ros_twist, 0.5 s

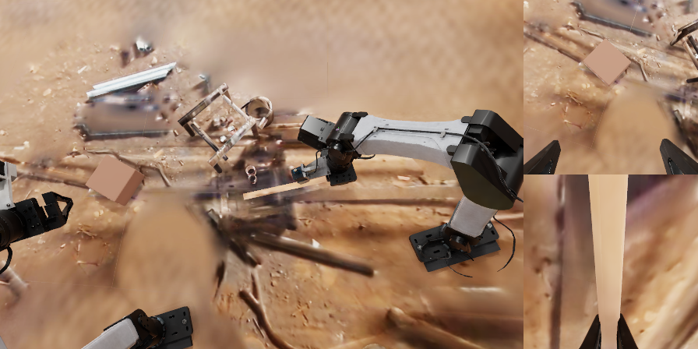R 239 -176 43, -3 4 -100, 100 -9 -4, 15. L 281 439 310, 49 -2 -87, -3 -100 0, 94. Camera 3 -18 855, 35 3 -94, -28 -95 -14

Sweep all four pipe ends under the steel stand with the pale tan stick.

right_twist: {linear: {x: 0.062, y: -0.016, z: -0.037}, angular: {x: -0.03, y: -0.13, z: -0.03}}
right_gripper: {position: 0.000}
left_twist: {linear: {x: 0.000, y: 0.000, z: 0.000}, angular: {x: 0.00, y: 0.00, z: 0.00}}
left_gripper: {position: 0.094}
